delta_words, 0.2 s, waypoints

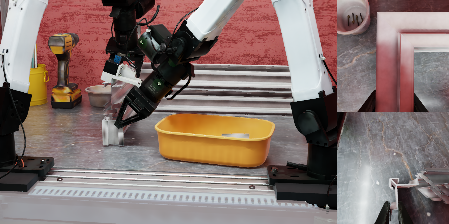R -105 291 1080, -70 72 7, 11 1 99, 10. L -101 220 1315, 4 90 44, 99 3 -13, 37. Camera 351, 0 24 97, 100 0 0

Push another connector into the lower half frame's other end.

R right 1 away 20 tipaway 1 cw 1 close 10 L right 2 down 1 away 5 ccw 1 close 37
